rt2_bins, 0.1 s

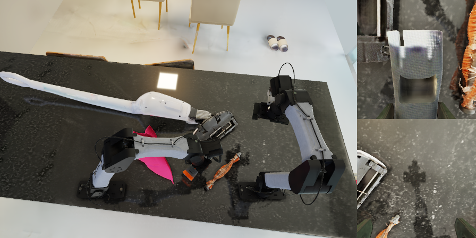R 264 -352 202, 28 -6 -96, -18 -98 1, 92. L 104 -75 70, 11 -19 -98, -70 -72 6, 48. Camera -198 28 989, 50 -1 -87, 0 -100 1

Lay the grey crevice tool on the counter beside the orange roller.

0 128 128 128 128 128 128 0 128 128 126 128 128 128 153
